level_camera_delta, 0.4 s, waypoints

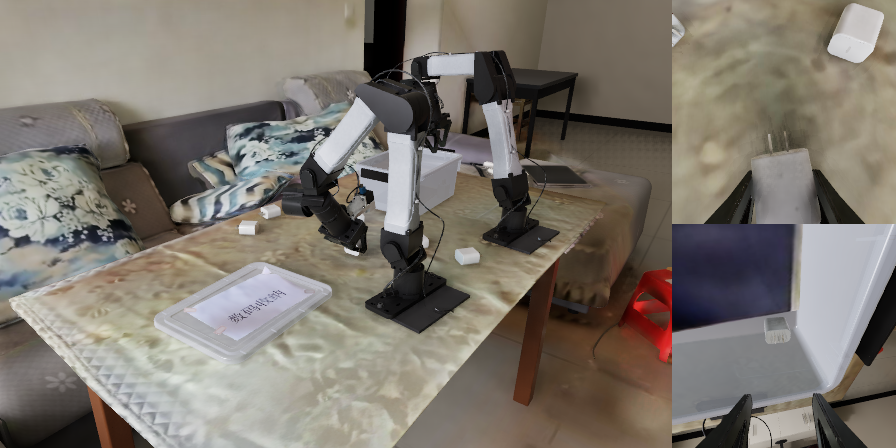R 315 387 1527, 27 96 1, 61 -18 77, 51. L 48 526 1107, 44 78 44, 71 0 -71, 46. Camera 553, 0 39 92, 100 0 0

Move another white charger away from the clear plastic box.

R500500500500500500499 L505508501502500498490
